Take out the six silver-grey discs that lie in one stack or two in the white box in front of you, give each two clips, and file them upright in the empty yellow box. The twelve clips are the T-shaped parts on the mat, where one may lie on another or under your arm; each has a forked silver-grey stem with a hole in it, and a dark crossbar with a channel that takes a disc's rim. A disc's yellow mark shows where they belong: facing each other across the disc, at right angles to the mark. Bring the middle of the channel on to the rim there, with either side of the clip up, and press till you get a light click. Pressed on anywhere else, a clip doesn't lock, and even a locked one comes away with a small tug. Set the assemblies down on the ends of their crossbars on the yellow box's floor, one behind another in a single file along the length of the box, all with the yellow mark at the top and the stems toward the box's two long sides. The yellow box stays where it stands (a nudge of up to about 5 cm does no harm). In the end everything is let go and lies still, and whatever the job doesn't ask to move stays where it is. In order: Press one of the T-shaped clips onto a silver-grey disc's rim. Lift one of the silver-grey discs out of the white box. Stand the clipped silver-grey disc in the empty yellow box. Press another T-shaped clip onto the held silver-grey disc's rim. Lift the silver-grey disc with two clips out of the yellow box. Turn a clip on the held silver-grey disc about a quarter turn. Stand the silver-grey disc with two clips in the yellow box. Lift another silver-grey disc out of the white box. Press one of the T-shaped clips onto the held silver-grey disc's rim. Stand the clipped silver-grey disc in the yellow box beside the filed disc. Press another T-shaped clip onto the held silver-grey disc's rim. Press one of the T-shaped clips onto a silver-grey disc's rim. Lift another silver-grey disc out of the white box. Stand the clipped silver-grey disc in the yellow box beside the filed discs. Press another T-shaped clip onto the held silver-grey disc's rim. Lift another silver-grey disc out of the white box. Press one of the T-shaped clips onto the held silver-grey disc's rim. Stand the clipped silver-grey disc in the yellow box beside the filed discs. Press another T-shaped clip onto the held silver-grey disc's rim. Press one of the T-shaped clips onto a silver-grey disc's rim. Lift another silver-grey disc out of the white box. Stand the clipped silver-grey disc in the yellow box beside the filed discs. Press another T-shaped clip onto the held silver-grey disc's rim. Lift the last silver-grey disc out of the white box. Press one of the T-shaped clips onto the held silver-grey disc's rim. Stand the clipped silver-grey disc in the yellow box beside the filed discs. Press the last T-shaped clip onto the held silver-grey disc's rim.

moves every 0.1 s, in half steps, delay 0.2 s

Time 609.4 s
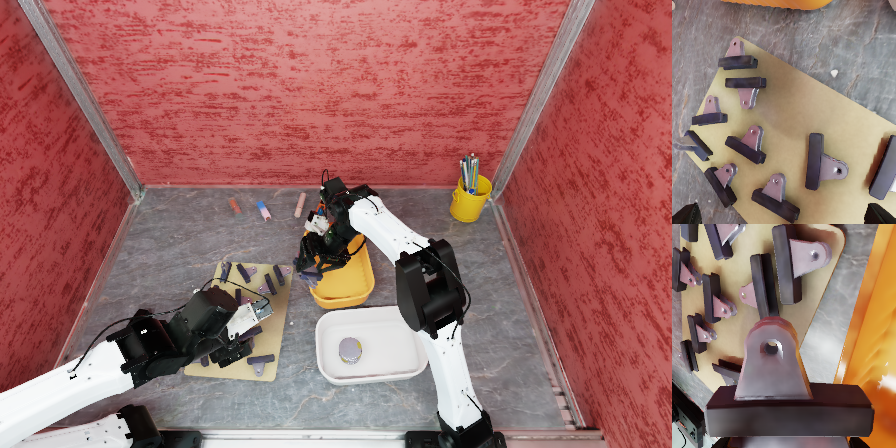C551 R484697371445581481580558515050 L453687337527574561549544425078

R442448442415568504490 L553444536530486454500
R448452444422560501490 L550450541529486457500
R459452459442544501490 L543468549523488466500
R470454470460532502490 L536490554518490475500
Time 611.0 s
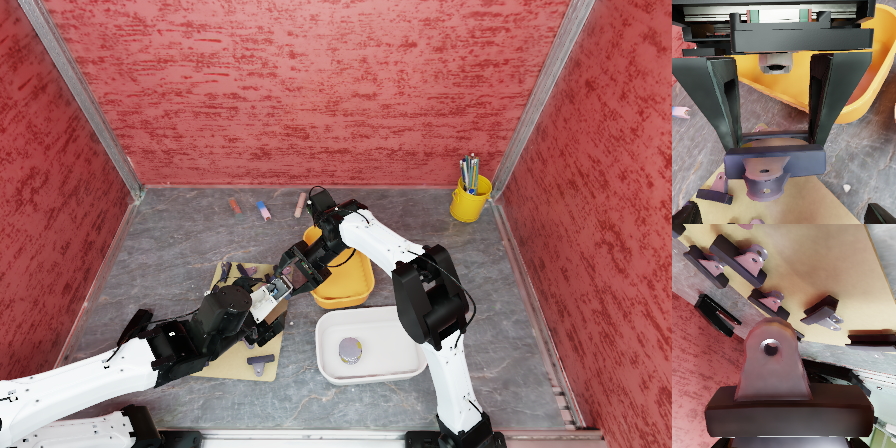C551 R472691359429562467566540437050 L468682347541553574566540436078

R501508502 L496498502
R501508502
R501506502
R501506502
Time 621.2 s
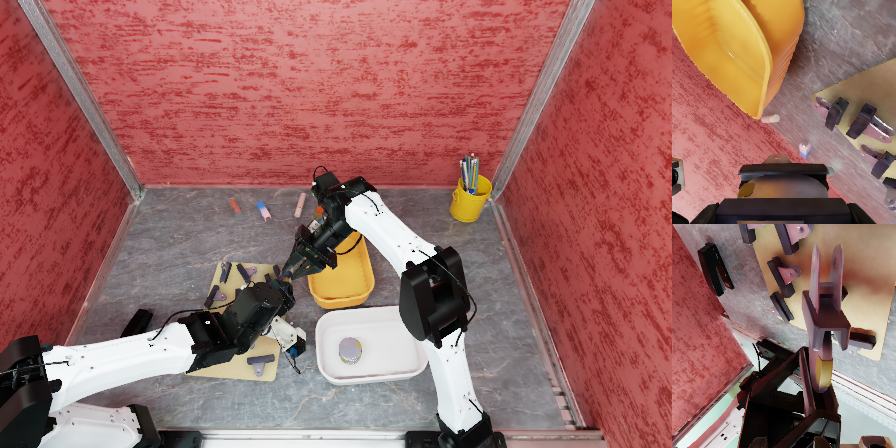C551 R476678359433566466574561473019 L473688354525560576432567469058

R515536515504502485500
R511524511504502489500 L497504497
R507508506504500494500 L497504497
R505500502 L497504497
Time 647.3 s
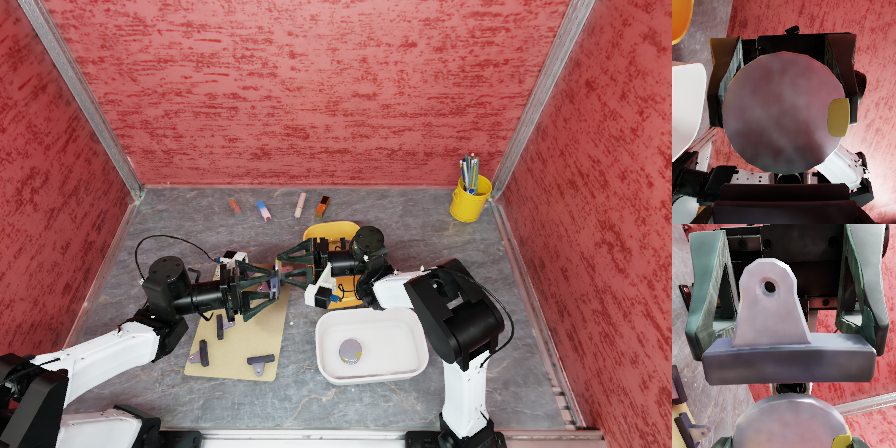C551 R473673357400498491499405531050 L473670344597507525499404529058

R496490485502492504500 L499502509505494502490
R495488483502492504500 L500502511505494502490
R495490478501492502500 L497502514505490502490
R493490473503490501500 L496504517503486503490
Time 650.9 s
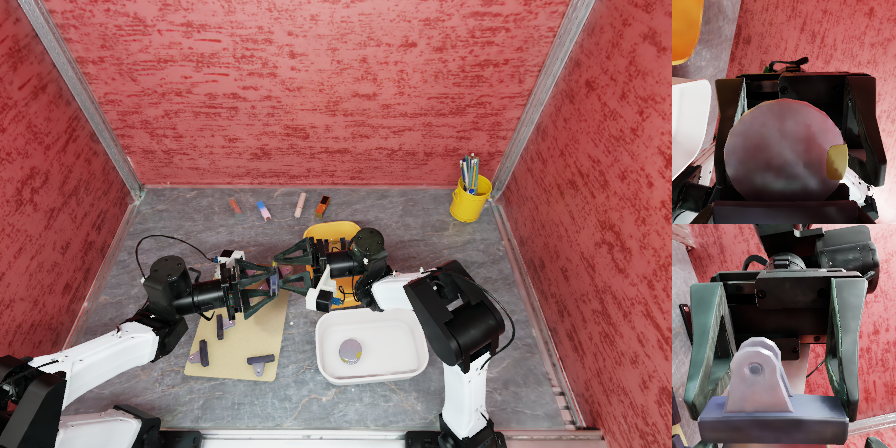C551 R473670352401496484499404529065 L473671346595509530500404528058

R547530539407524470460 L510514487501498513490
R532544549379532462460 L513516484501498517490
R522564551355538451472 L514520483501498523490
R519582555338544443492 L513526490499496529490
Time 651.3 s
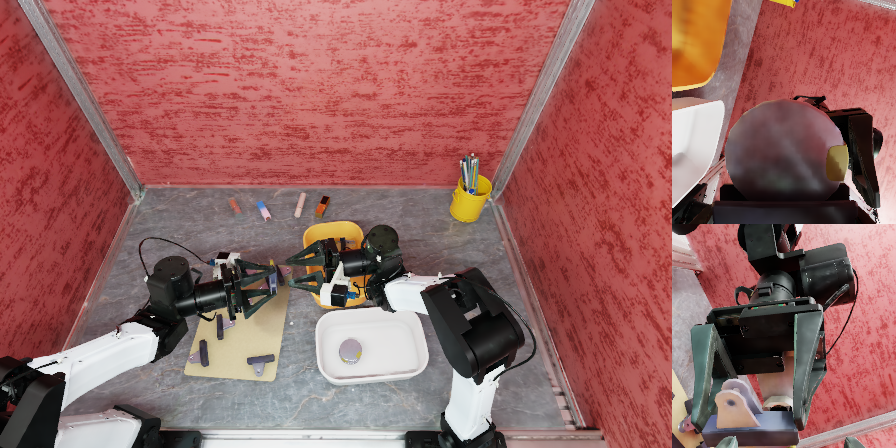C551 R479666350402498482493412547036 L471675349591516539504405532058

R520588561336554438500 L511528495499494533490
R523586564342558435500 L508528494501496537490
R527582558348560435500 L508522492502498536490
R531582548353558432500 L509518492504500535490
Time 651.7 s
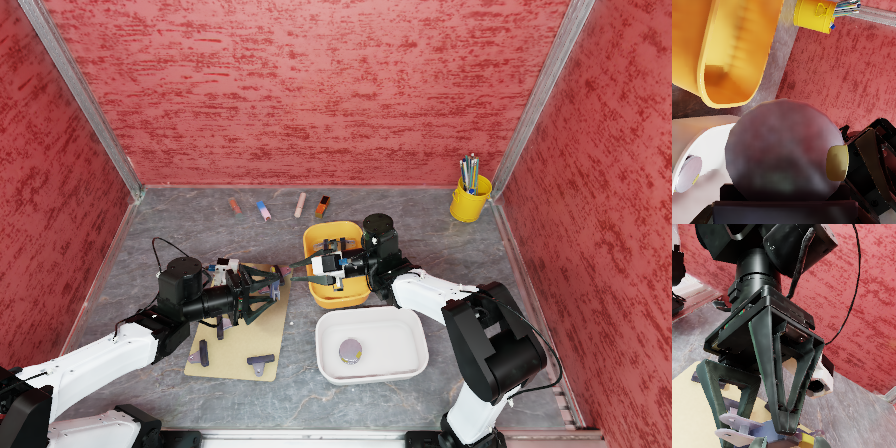C551 R480667351401512490486460591019 L471682349583533544518408536058

R534584540357558431500 L512514493506504534490
R538582532361558429500 L515512494507506536490
R540588527364558426500 L515512496505508537490
R541600519362558422500 L516518497504508540490
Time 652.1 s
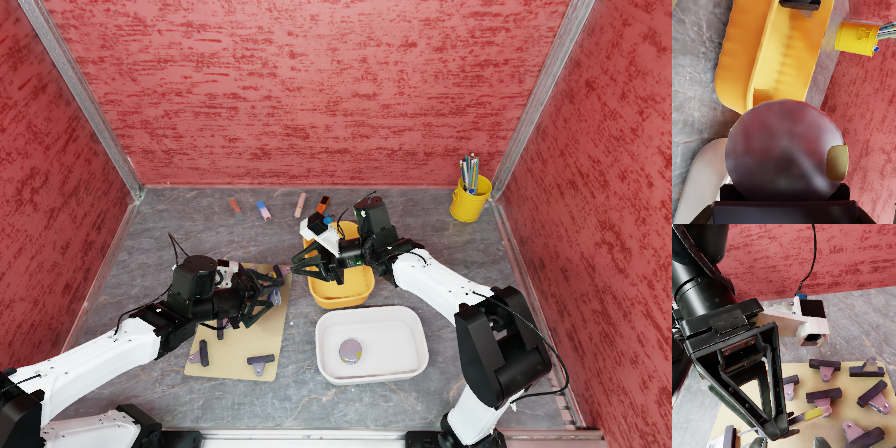C551 R480666356405532496503521598019 L471687349572550548536414537058

R540604513365556419500 L518522497502510540490
R544598505369554417500 L519522494502512540490
R534594507387548424500 L524516494504514535490
R524592509405542432500 L528510494504516531490
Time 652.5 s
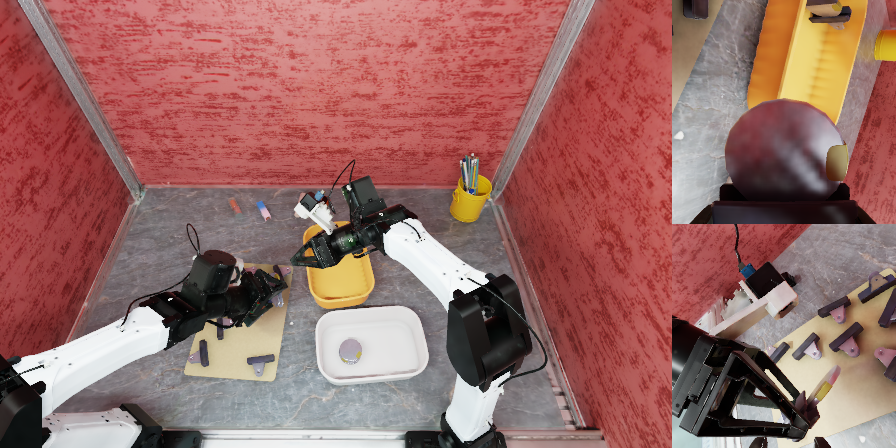C551 R480667360415552492533564569019 L471691350559565548555424535058

R513600499425532443500 L528504494502514521490
R506606493443524453500 L529498496501514513490
R509600492460516463500 L525494493501512502490
R512590502474512470500 L525492493500510496490
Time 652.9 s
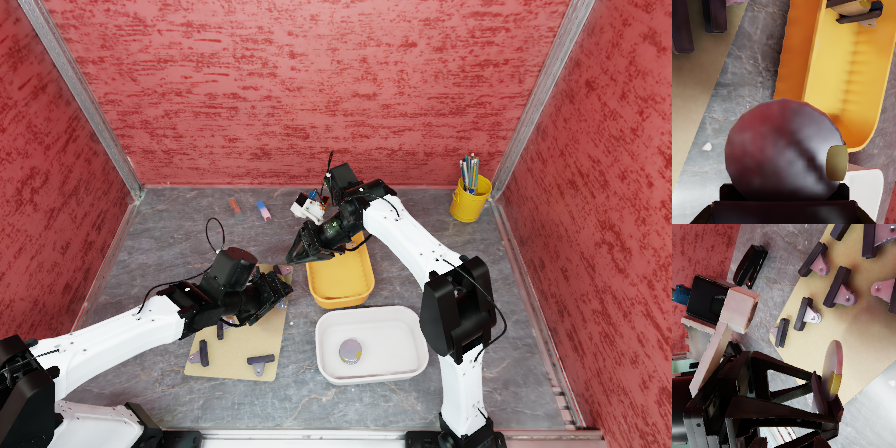C551 R478672361426565481556575535019 L472693350548574547569435532058

R520578511483510475500 L527490491499510494490
R524576516486508478500 L528490490499510492490
R527574517486506478500 L528488490499510492490
R527574517486506478500 L531488491500510489490
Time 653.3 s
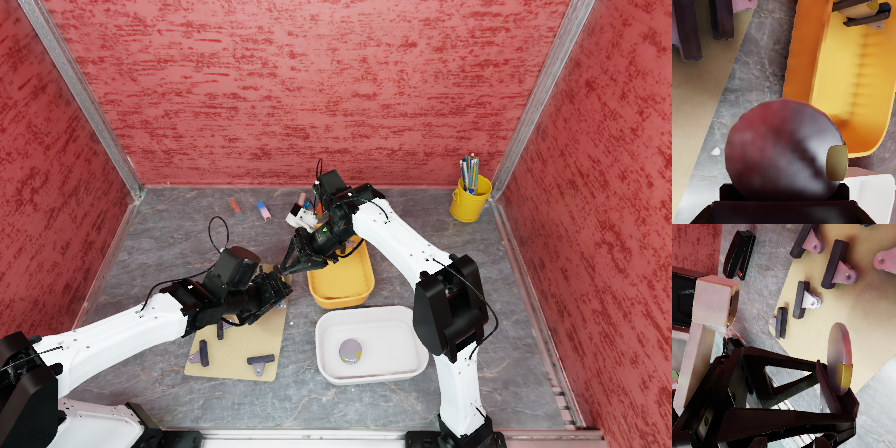C551 R475675359429567478561574527019 L471694351545576547572438531058

R527572517487506480500 L527488493500510489490
R527572517487506480500 L521490498499506492490
R525564513488504481500 L515490500499504494490
R520546507491502484500 L512492502
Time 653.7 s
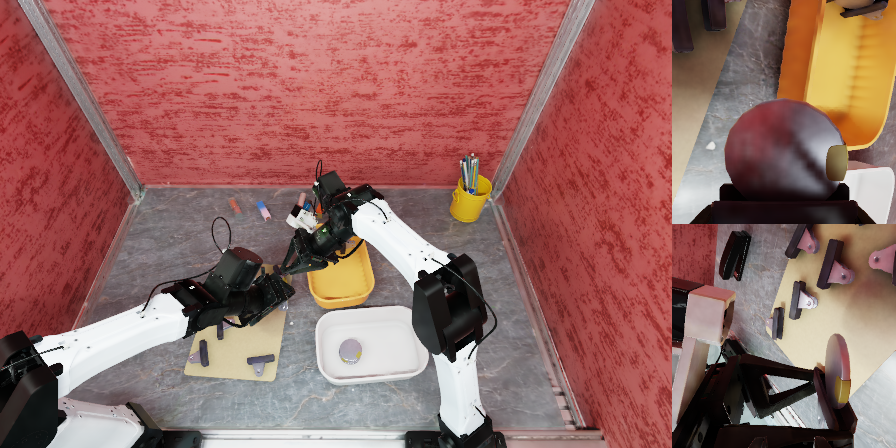C551 R475677359430568477563573526019 L473694350547576546572437530058

R517524504496502491500 L504494500
R511504504
R503494503
R500494500
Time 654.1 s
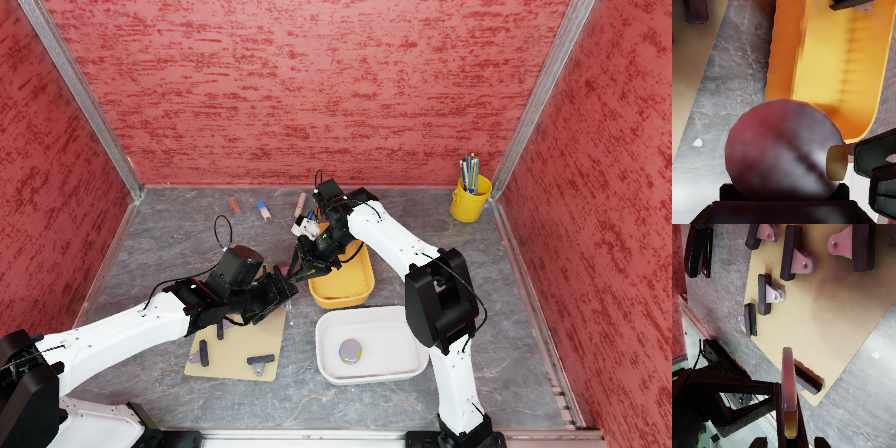C551 R478685360435572475569569521019 L475693350550574545571436529058

R497494499
R497494499
R497494499
R497494499
R497494499
R497494499
R497494499
R497494499
R498494501
R500494500
R500494500
R499494498
R499494498
R494498496502500499500 L503500497500502500490
R489500494500502496500 L505502496501504502490
R489504496502502495500 L508496499504504498490
R492506497501502493500 L513490501505506496490
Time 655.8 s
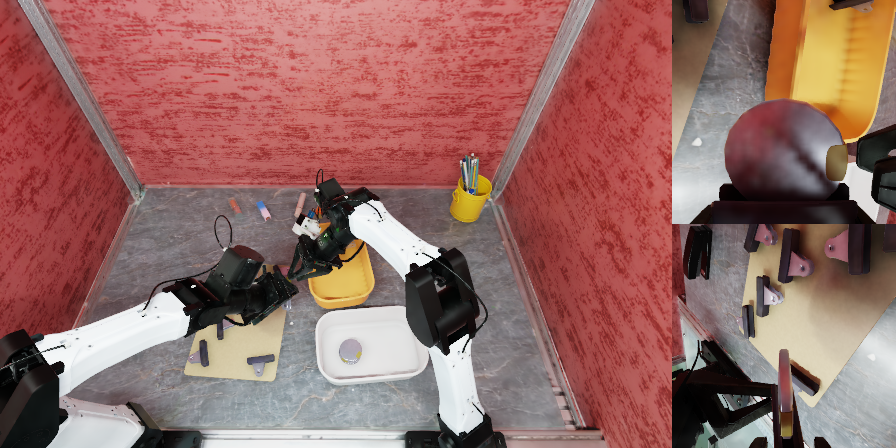C551 R478685360435572475569569522019 L475693350550574545571435529058

R493506499503502492500 L516488502504506494490
R496506502503502492500 L514486503506504493490
R499506503504502494500 L512488503505504496490
R499504503 L510492502503504497490
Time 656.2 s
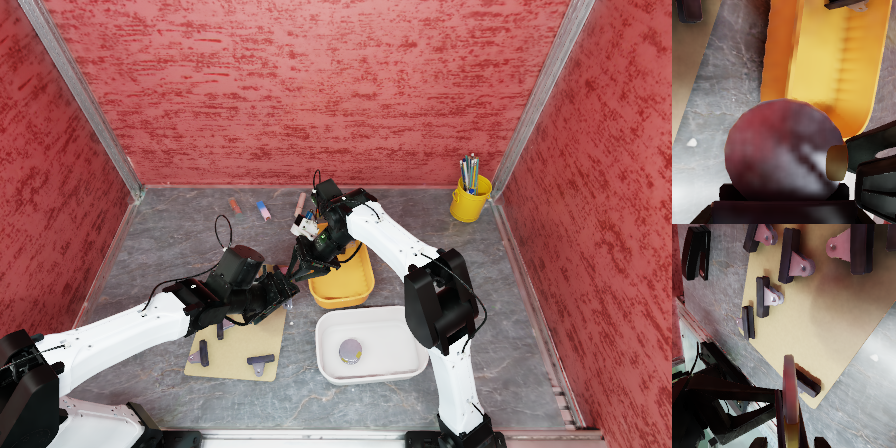C551 R477685360436573476570568521019 L476692350551573545570434528058

R499504503 L509494501
L509494501
L507494501
L507494501
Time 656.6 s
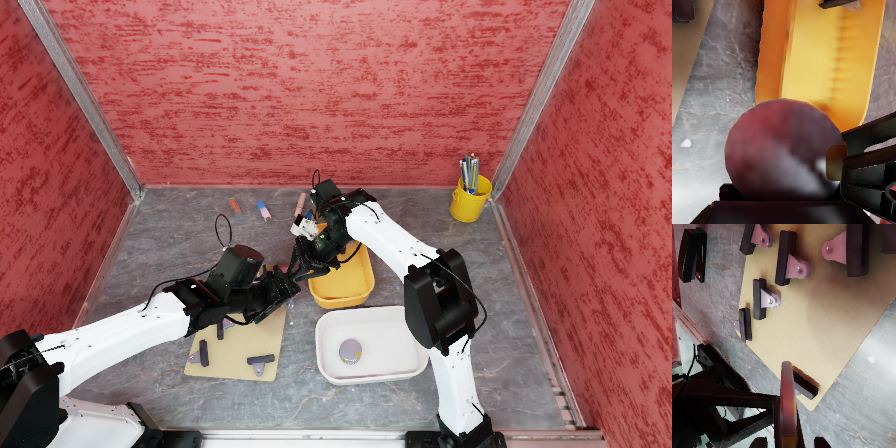C551 R477685360437574477571567522019 L476692350552573545570433527058

L507494501
L504496500
hold
hold
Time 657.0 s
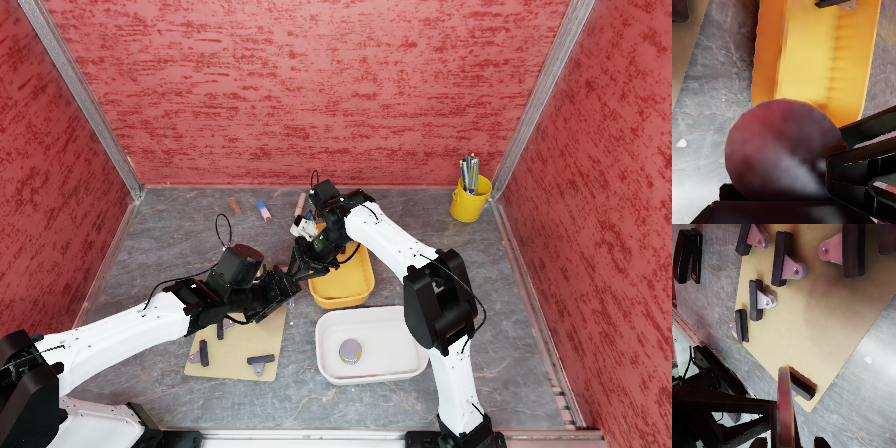C551 R477686360438575477572566522019 L477691350553572545569433527058

hold
hold
hold
hold
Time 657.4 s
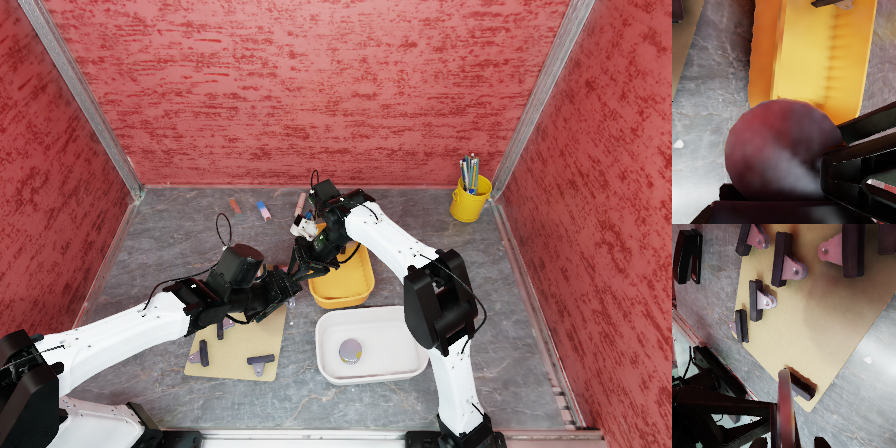C551 R477686360438575478572566522019 L477691350553572545569432526058

R499500498498500501481
R499500498498500501481
R499500498498500501494
R499500498498500501494
R499500498498500501494
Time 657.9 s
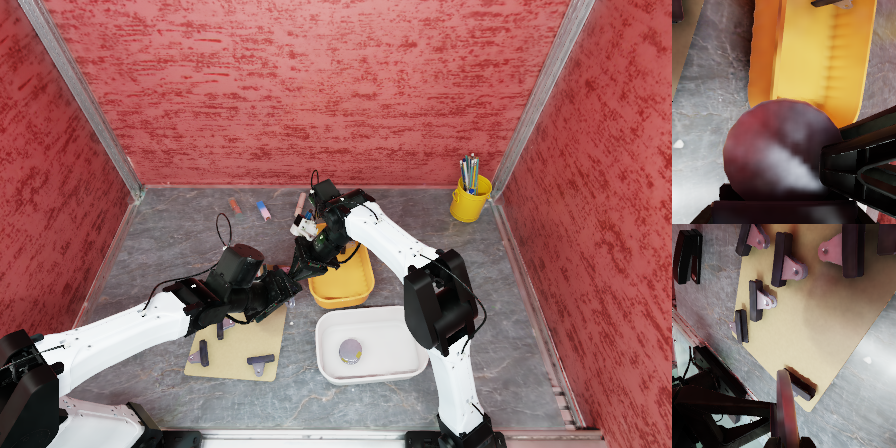C551 R477686360438575478572566522006 L477691350553572545569432525058

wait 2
L500502500500500500514
L500502500500500500513
L500502500500500500511
hold
L497504499
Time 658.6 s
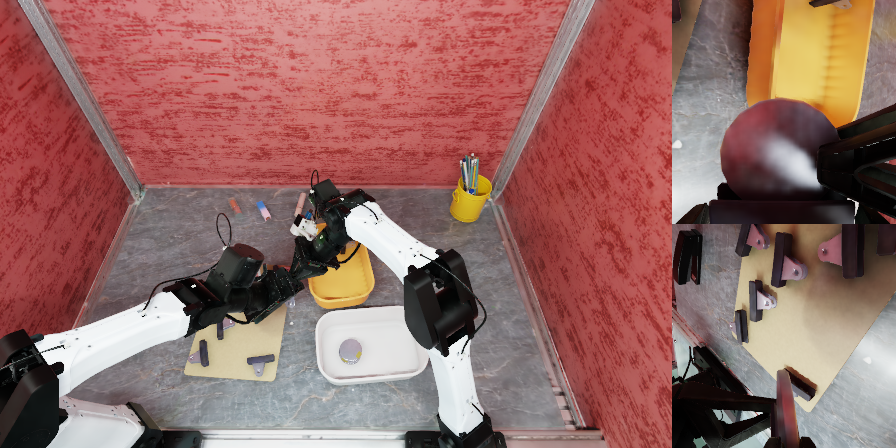C551 R477686360438575478572566522006 L477690350554571545569432525069

L497504499
L488484492501500502500
L476466484504500500500
L451468477509512520500
L430476473512524538500
R507502506 L409514471507544567509
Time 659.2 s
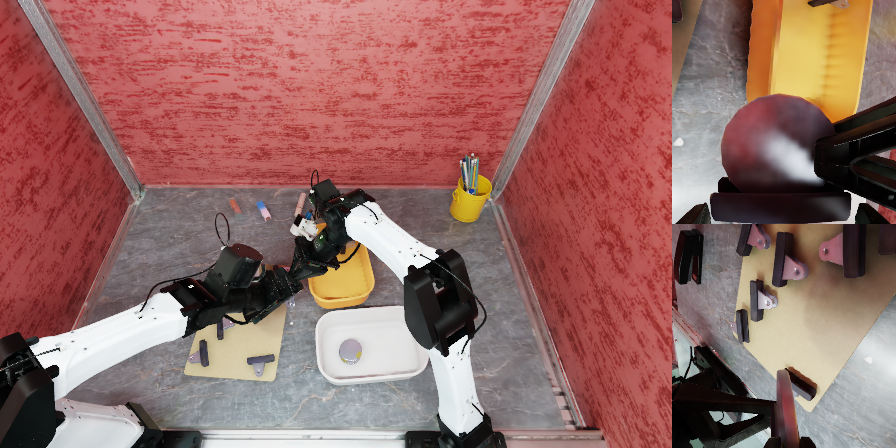C551 R477686360438575477572566522006 L476688349554571546570432523069

R514506513500504500494 L395546469502558586509
R525508522501508502494 L392562472502576597506
R532512530501508502494 L396572475502590601500
R536504539502512506494 L401572482496598597500
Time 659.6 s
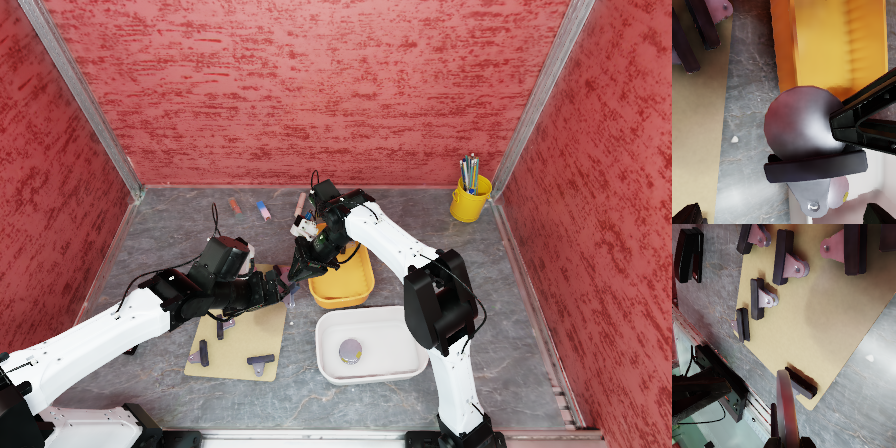C551 R477686360438575477572566521006 L466686347544580541587451503078

R532494545505512507494 L407564486494600592500
R528494540505510507494 L411558490485602582500
R523492538507510506494 L415556489478602577500
R523492538505510507494 L415554489469604570500
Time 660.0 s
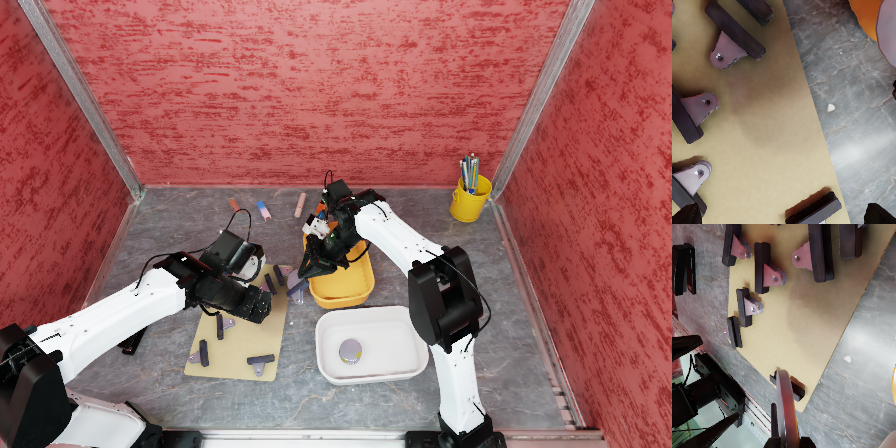C551 R483688364436574479573567515006 L454696347520594527591492460078

R525494539505510507494 L416552488462606564500
R527496536504510505494 L421548488460598554500
R528500536504510505494 L427542488456590545500
R521500528503508503494 L442530486464568533500
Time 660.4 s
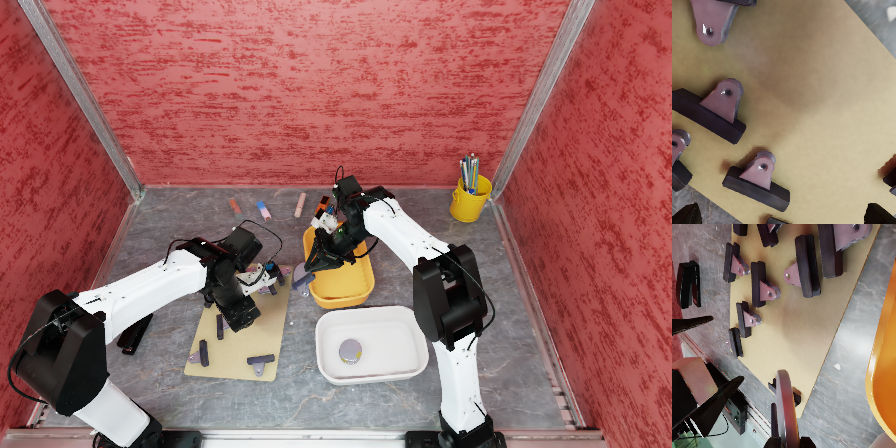C551 R486687368434573483572568512006 L445704350499599511561509421078

R517502523503506503494 L454520485469548524500
R510500518503504503494 L465508480478528516500
R506500513 L474502481483514512500
R505500511 L477500482487506510500
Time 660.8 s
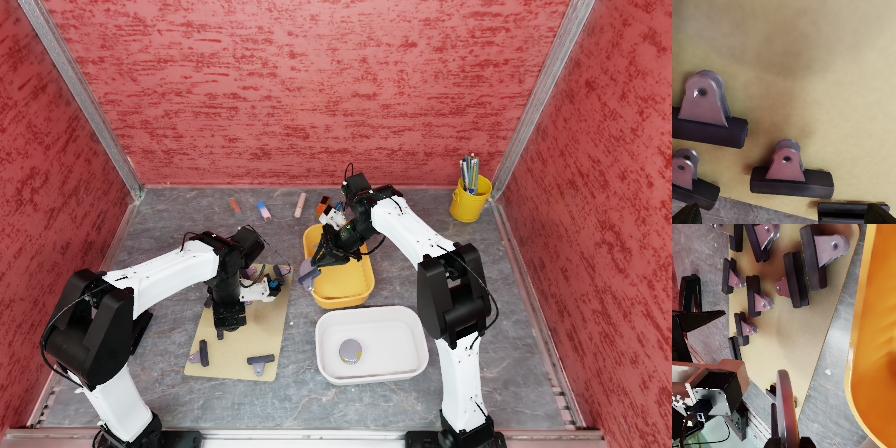C551 R489688371432572485572569510006 L439709351487599501530505405078

R505500511 L479500481487502510500
R505498511 L480500483488500507500
R505498511 L481502482488498507500
R505498511 L484502483490498507500
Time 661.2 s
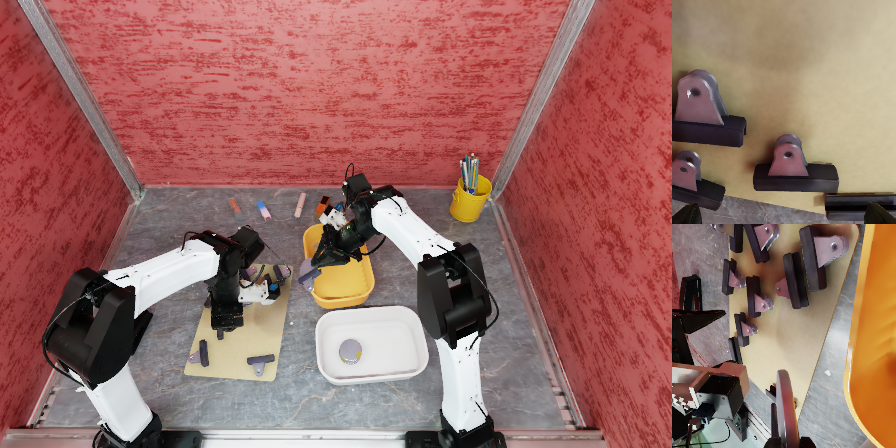C551 R489688372432572485571569510006 L439709351485599500525503403078

R503498507 L490500487492498506500
L494500492
L497500497
hold
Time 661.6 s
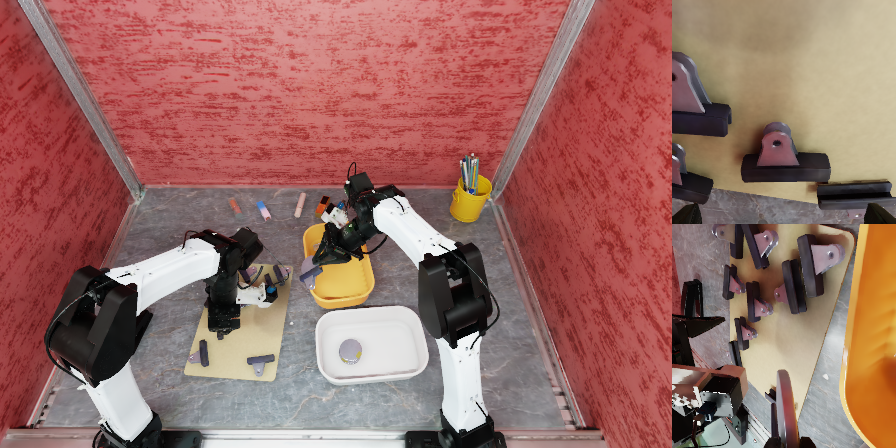C551 R490688373432572487571570510006 L437709350483598495525500403078

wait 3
L493518499
L488536497502498499500
L482552494
L484560494
